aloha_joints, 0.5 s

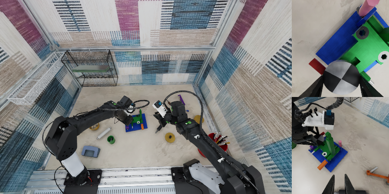R joints 19 65 43 -15 -25 -17, 299 -124 184, 54 64 -55, 76 -65 -1, 15. L joints -36 105 78 -47 -1 0, 322 70 74, 20 -14 -97, -58 -81 0, 59. Camera -45 -60 794, 62 -1 -78, -3 -100 -1
[-0.633, 1.833, 1.354, -0.825, -0.018, -0.007, 0.65, 0.330, 1.129, 0.754, -0.262, -0.437, -0.298, 0.16]

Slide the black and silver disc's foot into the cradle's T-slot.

[-0.647, 1.864, 1.387, -0.829, -0.021, -0.021, 0.20, 0.330, 1.129, 0.754, -0.262, -0.437, -0.298, 0.18]
